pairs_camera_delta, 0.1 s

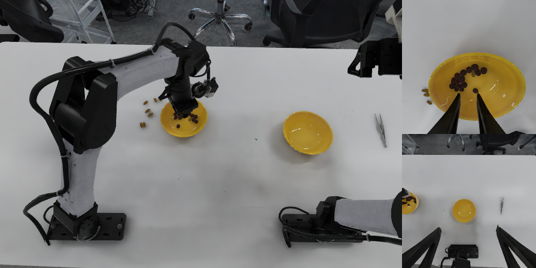R 364 -134 510, 0 -1 100, 100 1 0, 92. L -56 -71 779, 2 44 90, 44 80 -40, 25. Camera 715, -1 -46 -89

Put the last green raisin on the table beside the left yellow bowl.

R: position x=+0 y=+0 z=+0 rotation rx=+0.1 ry=+0.0 rz=+0.0 grip=+1 | L: position x=+10 y=+4 z=+8 rotation rx=+0.0 ry=+0.4 rz=+0.9 grip=+1
